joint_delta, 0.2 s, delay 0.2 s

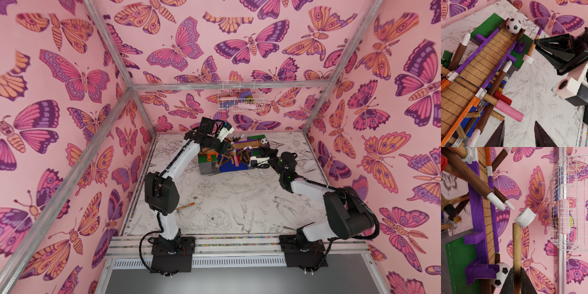R joints 17 84 37 41 -8 -88, 419 -148 216, 90 43 -10, 11 0 99, 7. L joints -24 106 102 -46 38 11, 389 20 258, 20 -77 -60, -80 -49 36, 29. Camera -121 73 886, 64 0 -77, -2 -100 -1

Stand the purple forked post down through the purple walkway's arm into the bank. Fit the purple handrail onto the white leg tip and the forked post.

R500583506633523470493 L500500500500500500501
